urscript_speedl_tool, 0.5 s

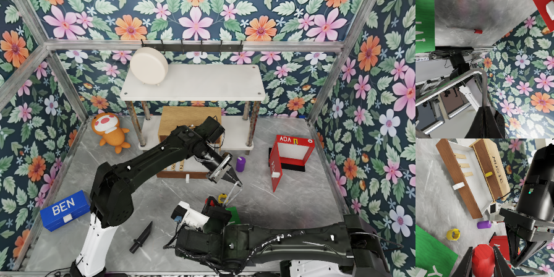R 11 671 313, -10 39 92, 40 -83 40, 23. L 100 667 381, 76 49 -44, 64 -41 65, 5. Camera 883, 1 76 65, 100 -1 0

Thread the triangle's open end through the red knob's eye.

speedl(in_tool([0.004, 0.018, 0.000, -0.04, 0.05, -0.02]), a=5) # right
rq_move(220) # right
speedl(in_tool([0.000, 0.001, -0.001, 0.00, 0.01, 0.00]), a=5) # left
rq_move(255) # left
